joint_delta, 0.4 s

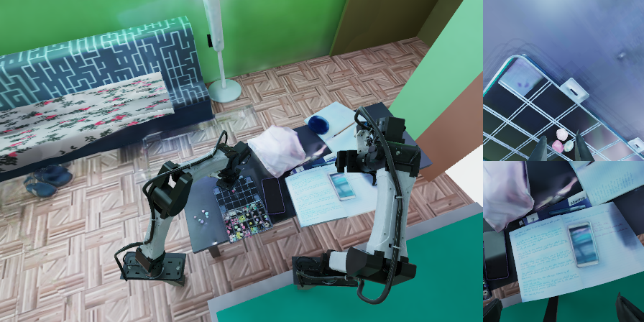R joints -12 78 99 -84 -6 -11, 277 -349 310, 47 1 -88, 2 -100 0, 92. L joints -38 125 96 -61 1 -105, 323 53 27, -1 0 -100, 92 -40 -1, 21. Camera -142 -20 993, 52 2 -85, 3 -100 -1

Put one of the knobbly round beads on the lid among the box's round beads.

L500514503504498501499
